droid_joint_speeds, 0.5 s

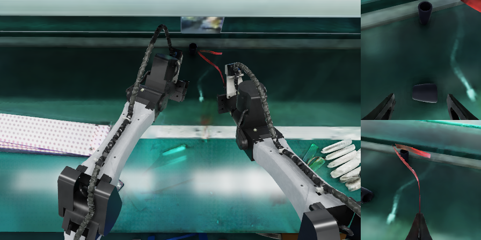R joints 11 123 80 12 0 -3, 582 -143 95, 85 15 -50, 20 -98 5, 1. L joints -20 148 130 -30 -1 0, 617 23 58, 63 -22 -75, -34 -94 0, 71. Camera 252 1 683, 35 0 -94, 1 -100 0

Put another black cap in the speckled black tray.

[0.00, 0.00, 0.00, 0.00, 0.00, 0.00, 1.00, 0.00, 0.00, 0.01, 0.00, 0.00, 0.00, 0.23]
